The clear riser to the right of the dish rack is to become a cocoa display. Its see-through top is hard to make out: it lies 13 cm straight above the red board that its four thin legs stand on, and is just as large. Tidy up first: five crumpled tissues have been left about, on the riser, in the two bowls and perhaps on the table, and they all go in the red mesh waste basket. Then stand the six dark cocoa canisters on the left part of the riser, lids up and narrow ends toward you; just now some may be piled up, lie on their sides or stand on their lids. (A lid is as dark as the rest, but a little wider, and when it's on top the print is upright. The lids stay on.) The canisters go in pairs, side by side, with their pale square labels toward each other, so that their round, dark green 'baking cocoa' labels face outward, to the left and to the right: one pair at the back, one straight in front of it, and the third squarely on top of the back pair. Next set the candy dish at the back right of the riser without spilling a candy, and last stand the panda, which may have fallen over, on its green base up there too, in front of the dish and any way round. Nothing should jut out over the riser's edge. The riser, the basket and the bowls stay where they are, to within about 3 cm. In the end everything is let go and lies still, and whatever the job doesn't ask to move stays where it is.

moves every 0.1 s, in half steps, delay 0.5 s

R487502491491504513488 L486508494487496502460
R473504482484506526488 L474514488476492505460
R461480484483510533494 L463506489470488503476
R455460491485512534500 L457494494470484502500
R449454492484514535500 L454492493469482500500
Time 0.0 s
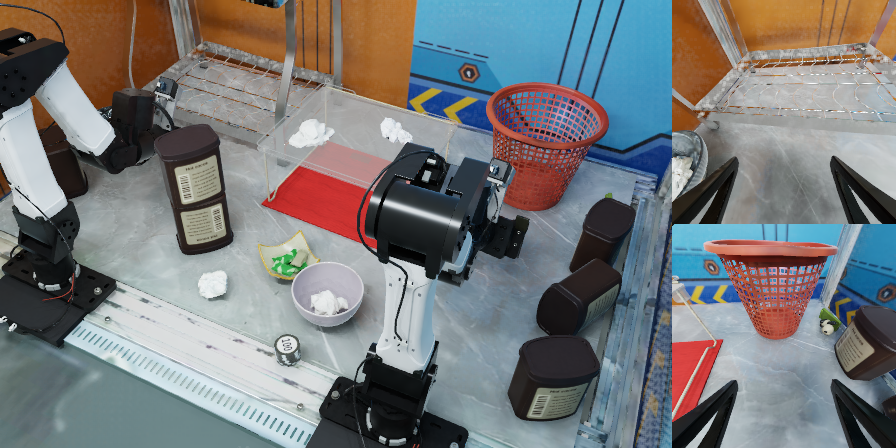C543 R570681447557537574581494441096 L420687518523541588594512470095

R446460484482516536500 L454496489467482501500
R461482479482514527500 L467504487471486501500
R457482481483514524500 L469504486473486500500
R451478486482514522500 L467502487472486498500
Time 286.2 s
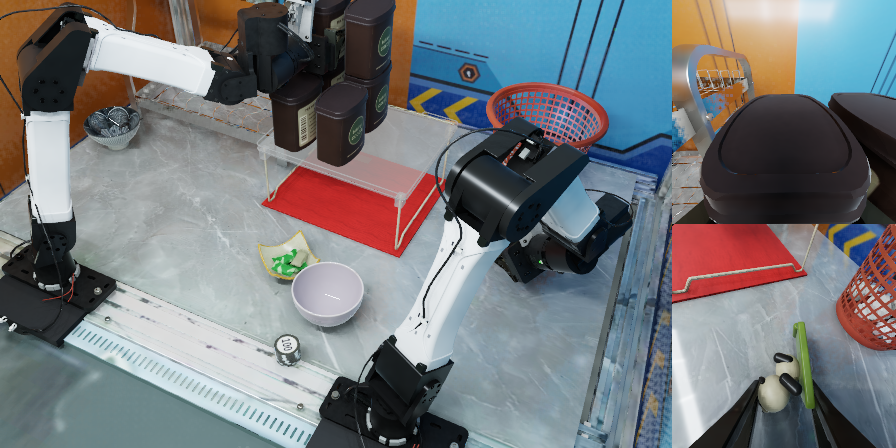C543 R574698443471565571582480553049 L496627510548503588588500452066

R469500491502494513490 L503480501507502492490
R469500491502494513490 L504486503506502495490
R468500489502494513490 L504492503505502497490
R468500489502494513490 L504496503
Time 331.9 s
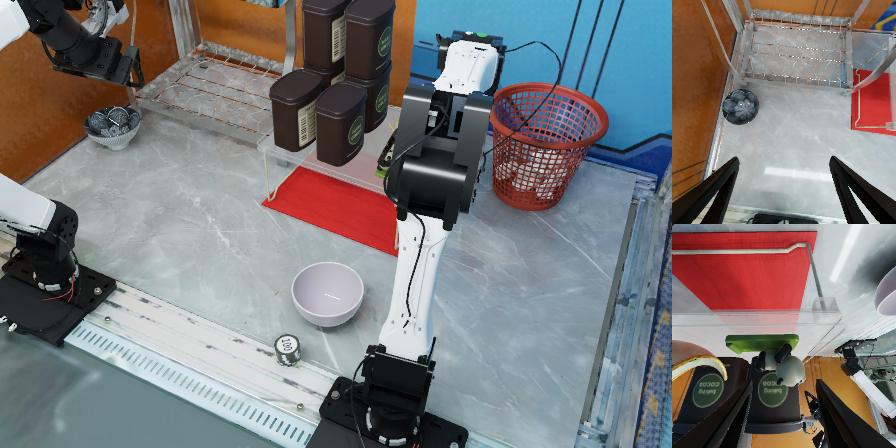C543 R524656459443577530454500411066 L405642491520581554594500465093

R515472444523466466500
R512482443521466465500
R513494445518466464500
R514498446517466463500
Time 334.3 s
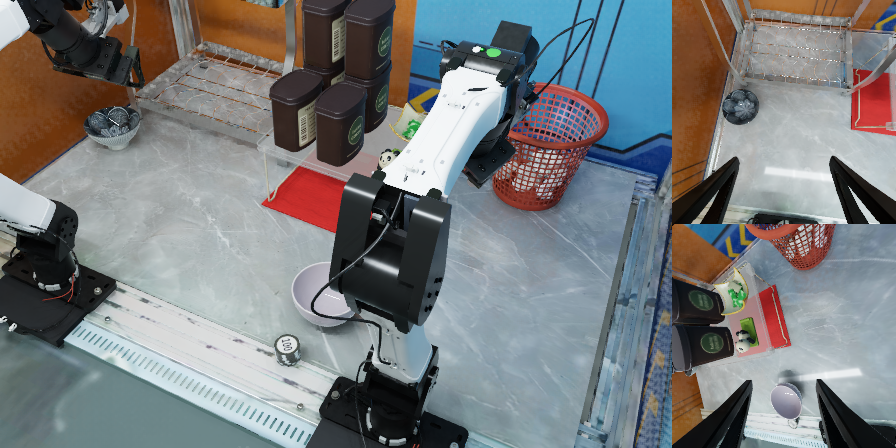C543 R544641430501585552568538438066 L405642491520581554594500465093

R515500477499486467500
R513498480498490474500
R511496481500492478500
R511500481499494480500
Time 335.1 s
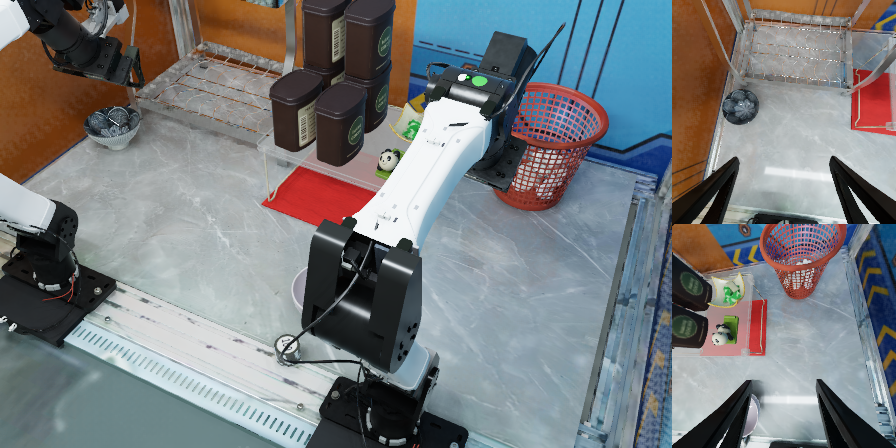C543 R550638423521579558588511453066 L405642491520581554594500465093

R502506495497498495500
R500508496
R499508494
R499508494
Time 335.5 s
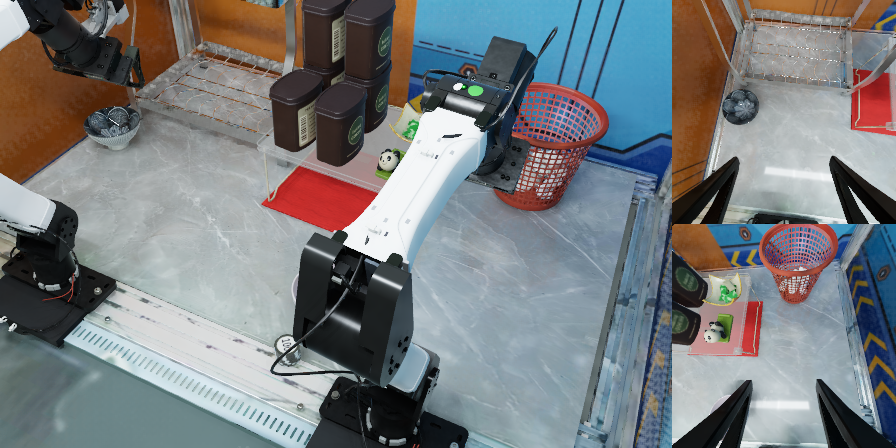C543 R551637421526577559589504455066 L405642491520581554594500465093

R497508495
R497508495
R497508495
R497508495
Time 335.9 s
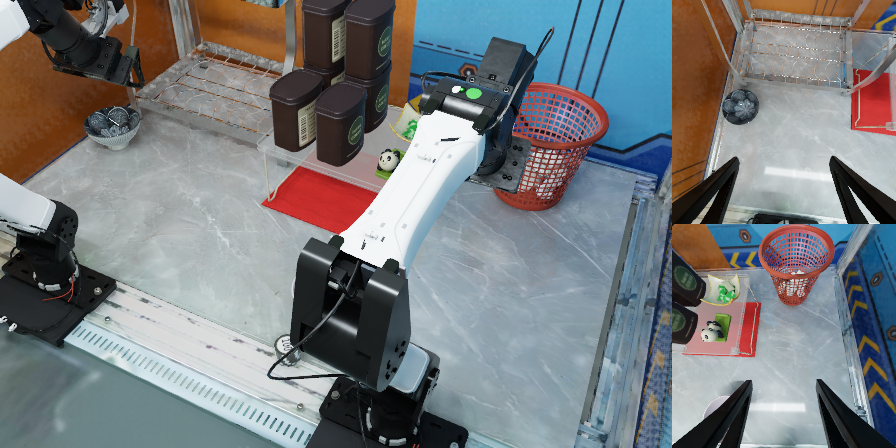C543 R552637420527576559590502456066 L405642491520581554594500465093

R497508495
R497508495
R498504496
hold
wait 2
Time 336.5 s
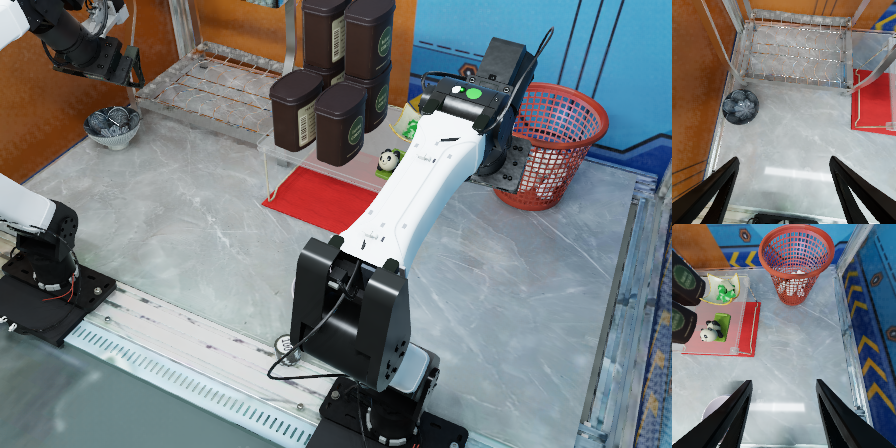C543 R552637420528576559590501456066 L405642491520581554594500465093

hold
hold
hold
hold
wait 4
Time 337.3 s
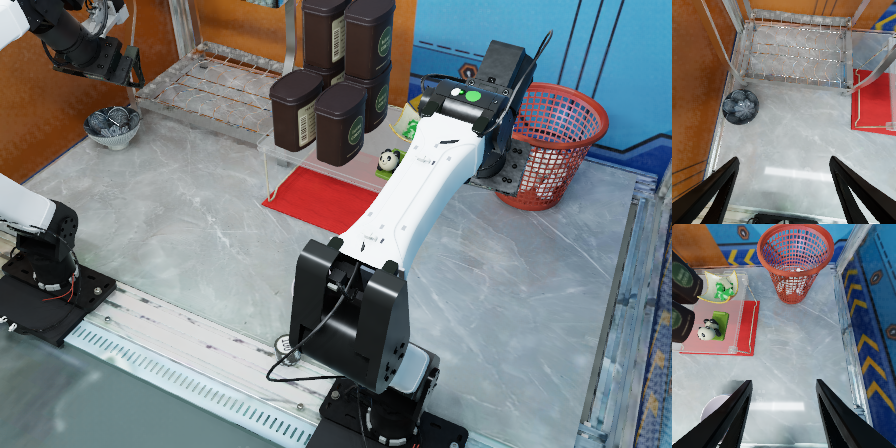C543 R552638420528576558590501456066 L405642491520581554594500465093

hold
hold
hold
hold
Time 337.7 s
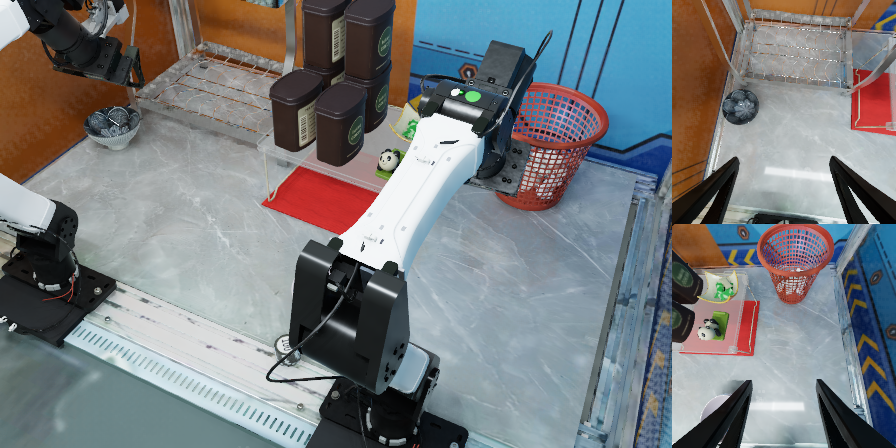C543 R552638420528576558590501456066 L405642491520581554594500465093

done
